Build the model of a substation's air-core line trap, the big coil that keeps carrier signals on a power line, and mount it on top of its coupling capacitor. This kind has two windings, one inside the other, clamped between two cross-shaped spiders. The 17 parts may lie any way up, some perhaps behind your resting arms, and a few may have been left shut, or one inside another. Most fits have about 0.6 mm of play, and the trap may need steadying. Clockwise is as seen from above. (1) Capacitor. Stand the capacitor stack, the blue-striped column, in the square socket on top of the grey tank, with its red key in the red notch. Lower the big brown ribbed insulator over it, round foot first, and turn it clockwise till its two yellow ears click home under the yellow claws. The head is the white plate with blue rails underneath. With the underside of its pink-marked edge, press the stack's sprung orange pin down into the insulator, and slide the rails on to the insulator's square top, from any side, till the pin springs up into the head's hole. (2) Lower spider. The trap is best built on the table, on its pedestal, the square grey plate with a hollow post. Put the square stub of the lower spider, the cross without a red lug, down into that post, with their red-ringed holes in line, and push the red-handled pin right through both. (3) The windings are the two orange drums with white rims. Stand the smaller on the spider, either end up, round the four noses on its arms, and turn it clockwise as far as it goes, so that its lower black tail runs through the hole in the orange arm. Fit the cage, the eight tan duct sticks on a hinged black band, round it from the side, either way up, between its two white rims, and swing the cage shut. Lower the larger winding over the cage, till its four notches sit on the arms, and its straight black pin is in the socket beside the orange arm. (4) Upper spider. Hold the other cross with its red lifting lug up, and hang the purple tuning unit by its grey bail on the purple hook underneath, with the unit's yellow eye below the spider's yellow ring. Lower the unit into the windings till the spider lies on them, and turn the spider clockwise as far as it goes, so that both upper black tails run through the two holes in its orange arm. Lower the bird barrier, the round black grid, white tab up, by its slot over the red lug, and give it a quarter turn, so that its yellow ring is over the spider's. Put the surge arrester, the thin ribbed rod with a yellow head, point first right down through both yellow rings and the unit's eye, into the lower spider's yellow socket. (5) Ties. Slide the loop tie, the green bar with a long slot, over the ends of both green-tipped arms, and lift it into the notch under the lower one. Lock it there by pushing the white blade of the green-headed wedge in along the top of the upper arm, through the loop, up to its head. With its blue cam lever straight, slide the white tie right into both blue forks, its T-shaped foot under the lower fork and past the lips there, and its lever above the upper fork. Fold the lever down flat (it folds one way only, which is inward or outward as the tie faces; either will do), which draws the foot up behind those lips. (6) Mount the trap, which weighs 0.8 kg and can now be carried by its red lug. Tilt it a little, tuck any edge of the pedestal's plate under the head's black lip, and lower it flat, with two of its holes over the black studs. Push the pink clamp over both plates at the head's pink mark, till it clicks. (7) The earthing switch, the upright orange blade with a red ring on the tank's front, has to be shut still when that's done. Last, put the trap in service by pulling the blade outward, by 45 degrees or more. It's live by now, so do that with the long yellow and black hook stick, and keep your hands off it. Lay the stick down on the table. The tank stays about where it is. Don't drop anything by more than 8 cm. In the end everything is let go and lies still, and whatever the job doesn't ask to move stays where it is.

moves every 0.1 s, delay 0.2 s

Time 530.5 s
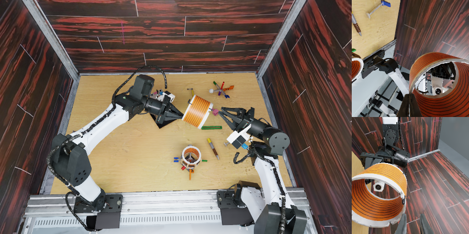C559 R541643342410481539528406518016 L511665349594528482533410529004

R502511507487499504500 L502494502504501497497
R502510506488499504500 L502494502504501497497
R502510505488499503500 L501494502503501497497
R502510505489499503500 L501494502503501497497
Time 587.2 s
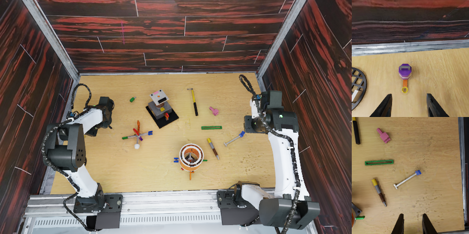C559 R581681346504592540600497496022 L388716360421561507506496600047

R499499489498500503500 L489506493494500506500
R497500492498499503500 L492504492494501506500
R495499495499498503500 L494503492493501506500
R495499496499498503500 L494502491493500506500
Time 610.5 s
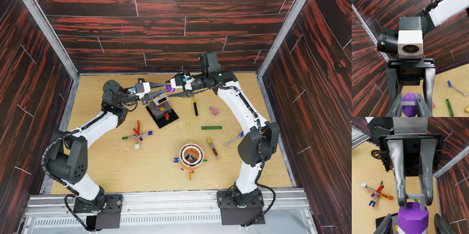C559 R495657375406535499482453586052 L495647370598485514520549415021

L500503501
L500503501
L500503501
L500503501
L500503501
L501502501
R500500500500500500460
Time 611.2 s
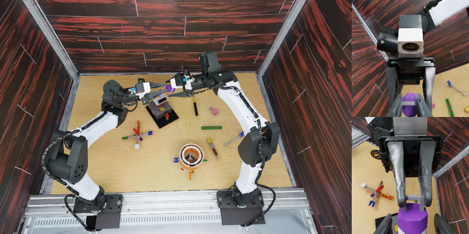C559 R495656375406535499482453586052 L495648370598485514520549415021

R500500500500500500460
R500500500500500500467
R500500501500500500474
R500500501500500500474
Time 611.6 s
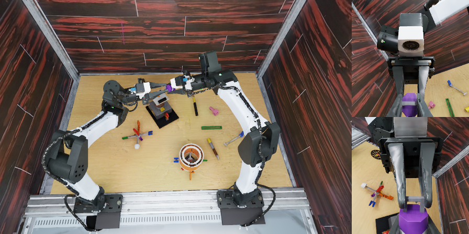C559 R495656375406535499482453586027 L495648371598485515520549415021

R500500501500500500474
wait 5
L499499501500499499490
L499500501500499499514
L500500500500499500514
L500499500500499500512
hold
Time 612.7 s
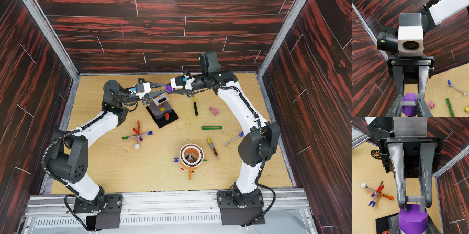C559 R495656375406535499482453587027 L495648371598485514520549415027

hold
hold
L494499500
L488500501
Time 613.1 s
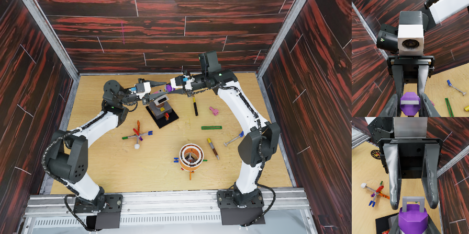C559 R495656375406535499482453586027 L495648371598485515520548415033

L482501499
L478502496
L482503493
L485501490
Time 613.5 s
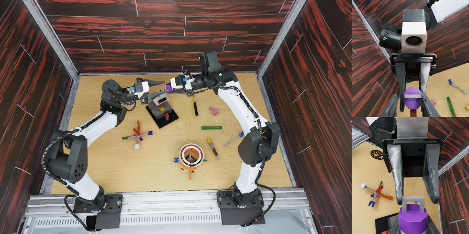C559 R495656375406535499482453586027 L492649372598485516521549415033

L486498489
L486497489
L486497489
L487496489
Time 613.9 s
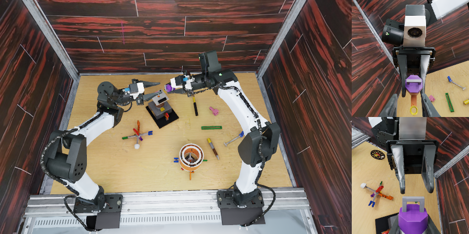C559 R495656375406535499482453586027 L488651372598486517521548415033

L487496489
L487497489
L491497489
L494497490
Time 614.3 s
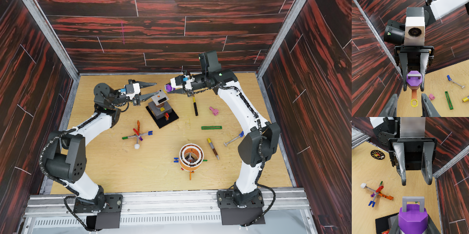C559 R495656375406535499482453586027 L485651372598485516521548415033

L496497491
L496497491
L496497492
L496498492
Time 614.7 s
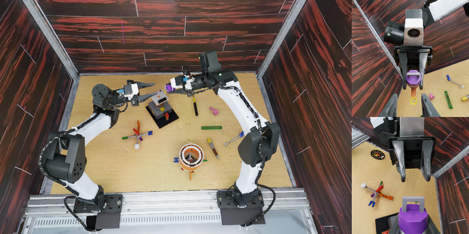C559 R495656375406535499482453586027 L484651371598485516521549415033

L496498492
L496498492
L496498492
L496498492
L497497494
L498497497
hold
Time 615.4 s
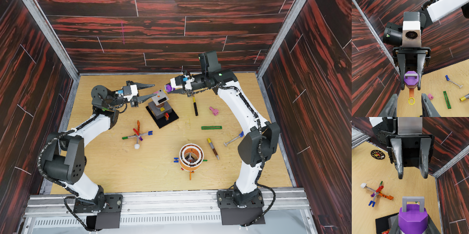C559 R495656375406535499482453587027 L483650370598485515521549415033

hold
hold
R509498502498504498490 L496491503496499499500
R517496504496508497490 L492481507493498498500
R526497504492513494490 L494476511487498497500
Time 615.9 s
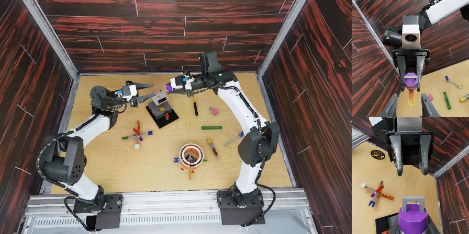C559 R495656375406535499482453587027 L483650369598485515521549415033

R535498505489518492490 L499473515481498496500
R540497501487521492490 L504478518476497495500
R541496497486522492490 L505485521472496495500
R541500494485523492490 L507490523471494495500
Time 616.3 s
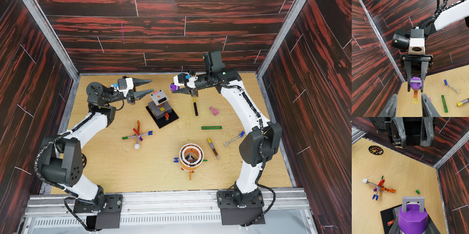C559 R501658378409541506489461591027 L481644371597484517522539411033

R541504494484524492490 L508492523471494495500
R542510494483525492490 L511495522471493495500
R542511493483525492490 L511497522471493495500
R542511492484525492490 L511500522471492495500
